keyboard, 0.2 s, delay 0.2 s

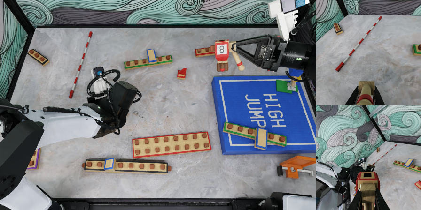R 185 397 356, -94 11 32, 32 60 73, 21. L -198 642 376, -44 49 75, 89 18 41, 21. Camera 717, 0 89 45, 100 0 0

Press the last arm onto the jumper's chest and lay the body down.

R> a4 f1 s1 k1 x13 L> d18 r11 s10 i1 e7 j4 x13
